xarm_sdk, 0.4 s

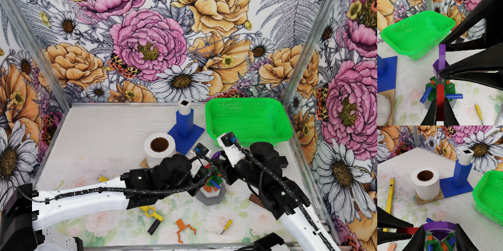R 248 -154 256, 69 57 -44, 64 -77 1, 38. L 221 -106 229, 56 -66 -50, -76 -65 2, 8. Camera -145 -50 876, 65 -1 -76, -2 -100 0
right.set_servo_cartesian([248.1, -154.2, 256.5, 179.3, -63.7, 40.3])
right.set_gripper_position(345)
left.set_servo_cartesian([220.6, -105.6, 228.7, 178.2, -60.0, -47.6])
left.set_gripper_position(77)

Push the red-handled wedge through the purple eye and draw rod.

right.set_servo_cartesian([247.6, -152.3, 254.6, 179.9, -63.1, 40.3])
right.set_gripper_position(0)
left.set_servo_cartesian([223.0, -109.0, 228.7, 178.7, -60.1, -48.1])
left.set_gripper_position(0)
